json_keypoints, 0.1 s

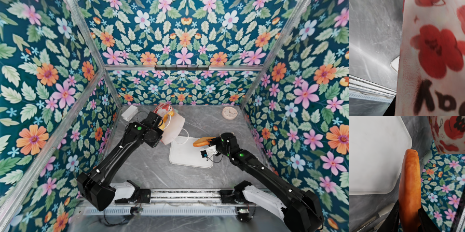R 276 -153 165, 66 40 -64, 56 31 77, 28. L 259 154 238, 35 -23 -91, 72 -56 42, 6. Camera -110 67 903, 63 0 -78, 0 -100 0
{"right": {"points": [196.5, -200.5, 241.7, 262.3, -160.2, 146.8, 288.8, -145.3, 183.4]}, "left": {"points": [217.4, 181.8, 347.4, 268.1, 146.5, 243.7, 249.5, 160.9, 232.9]}}

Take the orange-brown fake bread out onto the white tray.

{"right": {"points": [212.1, -224.3, 188.2, 289.0, -166.6, 115.7, 297.5, -160.3, 132.6]}, "left": {"points": [218.1, 180.3, 337.1, 261.7, 151.8, 228.5, 247.4, 163.9, 221.5]}}
